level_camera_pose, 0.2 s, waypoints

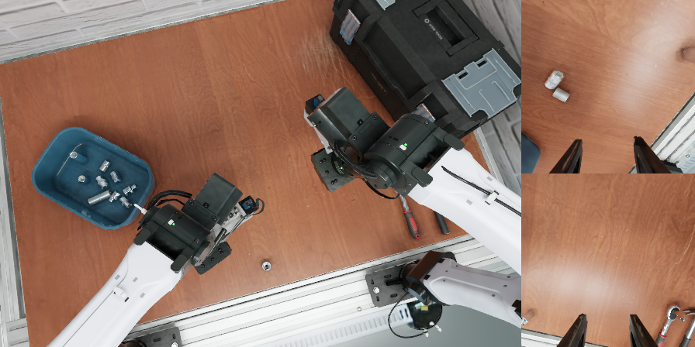R 132 603 151, -11 97 21, 87 -1 50, 40. L -102 671 8, 0 100 -1, 56 -1 -83, 42. Camera 768, 0 98 21, 100 0 0
R533651288489597521587499550040 L474668252500600499556499417042

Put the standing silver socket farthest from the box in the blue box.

R533651288489597521587499550041 L493670245501600501560500420043
